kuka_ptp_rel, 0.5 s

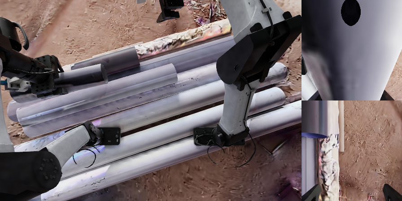R joints 22 130 134 -74 -23 -85, 444 5 275, 14 49 -86, 91 27 30, 94. L joints 25 75 66 -83 5 -79, 186 321 239, 2 -8 -100, 97 23 0, 70. Camera 44 19 707, 17 1 -99, 0 -100 -1

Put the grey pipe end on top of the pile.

R: PTP_REL {A1 0.04, A2 0.17, A3 0.26, A4 -0.07, A5 0.01, A6 0.04}
R: GRIP(94.6)
L: PTP_REL {A1 -15.36, A2 2.93, A3 0.57, A4 3.93, A5 -0.22, A6 -15.28}
L: GRIP(53.7)
